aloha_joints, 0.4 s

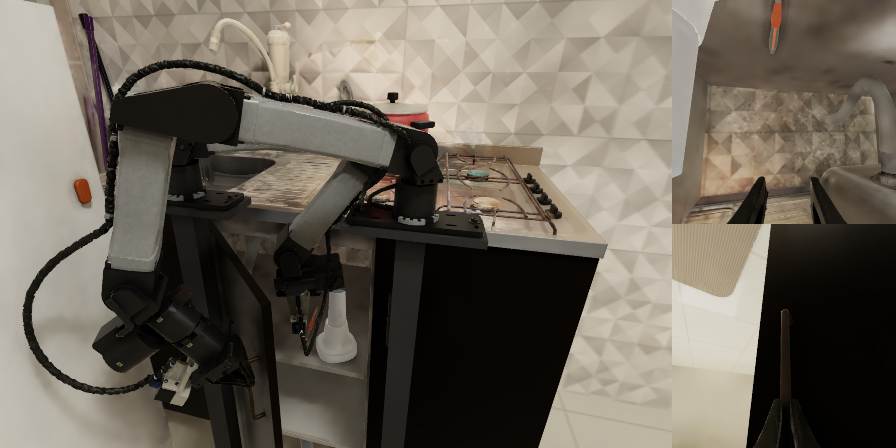R joints 119 167 93 -49 -1 2, -137 36 230, 25 -48 -84, 89 46 0, 8. L joints -70 179 50 46 -57 97, 201 66 202, 81 23 -54, -28 96 -1, 33. Camera -536 -221 703, 89 24 -40, 26 -97 0
[-1.218, 3.125, 0.876, 0.797, -0.989, 1.701, 0.35, 2.080, 2.910, 1.623, -0.855, -0.016, 0.027, 0.08]

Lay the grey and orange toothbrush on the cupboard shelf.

[-1.277, 2.944, 0.693, 0.656, -0.621, 1.479, 0.35, 2.080, 2.910, 1.623, -0.855, -0.016, 0.027, 0.02]
